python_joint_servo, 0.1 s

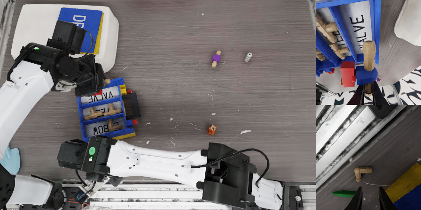R joints 80 127 109 -69 3 -59, 86 129 71, 6 5 -100, 66 75 8, 26. L joints -17 90 73 -56 16 -116, 310 158 145, 19 -35 -92, 98 14 15, 14. Camera -8 -7 851, 33 1 -94, 0 -100 -2
right.servo_j([1.393, 2.211, 1.902, -1.203, 0.046, -1.033])
right.gripper.move(0.026)
left.servo_j([-0.304, 1.566, 1.278, -0.985, 0.281, -2.018])
left.gripper.move(0.014)

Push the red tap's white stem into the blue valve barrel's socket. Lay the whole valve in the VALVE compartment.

right.servo_j([1.389, 2.234, 1.900, -1.229, 0.005, -1.036])
left.servo_j([-0.299, 1.565, 1.264, -0.953, 0.242, -2.030])
left.gripper.move(0.000)
